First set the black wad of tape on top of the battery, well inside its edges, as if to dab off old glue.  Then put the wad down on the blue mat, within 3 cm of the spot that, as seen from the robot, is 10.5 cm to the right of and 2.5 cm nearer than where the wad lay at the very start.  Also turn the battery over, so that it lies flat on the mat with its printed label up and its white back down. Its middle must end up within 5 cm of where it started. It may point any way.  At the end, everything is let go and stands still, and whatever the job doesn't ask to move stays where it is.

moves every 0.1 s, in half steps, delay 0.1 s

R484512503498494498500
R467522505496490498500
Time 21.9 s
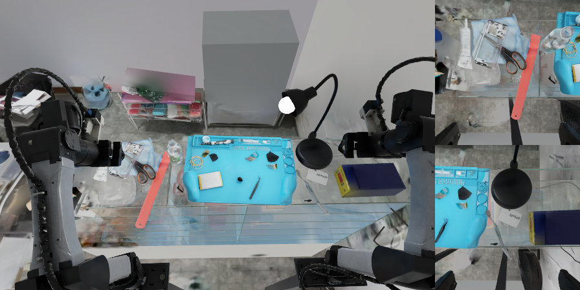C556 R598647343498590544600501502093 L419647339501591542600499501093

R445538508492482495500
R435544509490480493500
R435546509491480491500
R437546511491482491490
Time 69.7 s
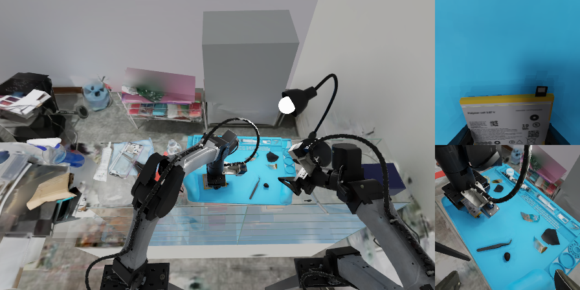C556 R554673341439559552564499576086 L497719355497600500508500400068

L502502502500500500516
hold
hold
hold
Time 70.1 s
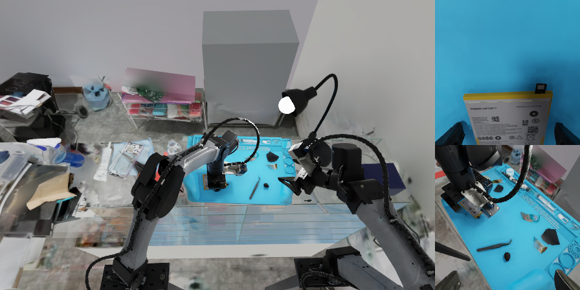C556 R554673341439559552564499576086 L497719355497600500508501400085

L500482500
L500462498
L489428491
L474404478496500500500
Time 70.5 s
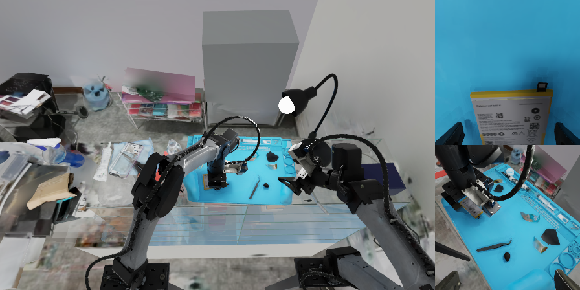C556 R554673341439559552564499576086 L497717356497600501508501400085

L445394458
L430382446
L413390437
L403408428
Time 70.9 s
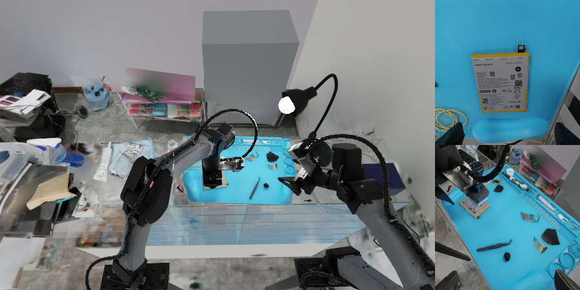C556 R554673341439559552564499576086 L491703351497600500508501400085

L417434433
L432450443
L459470461
L476484472
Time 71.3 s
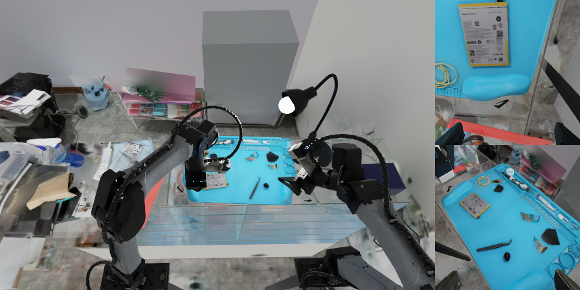C556 R554673341439559552564499576086 L480693344497600501509501400085

L487490481
L489492483
L491492485
L491492485
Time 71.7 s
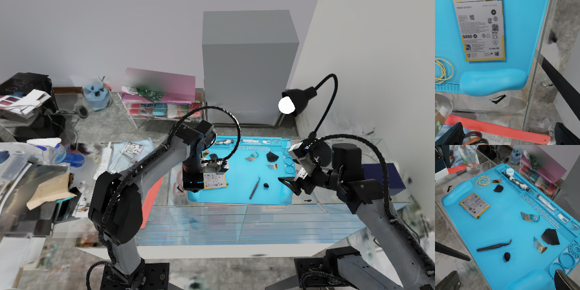C556 R554673341439559552564499576086 L479692343497600500508500400085

L491492485
L491492485
L491492485
L491492485
L491492487
L495490492
L498494496
hold
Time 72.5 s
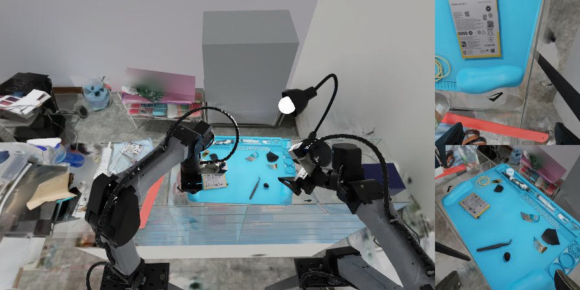C556 R554673341439559552564499576086 L478691341497600499508499400085

hold
hold
hold
hold
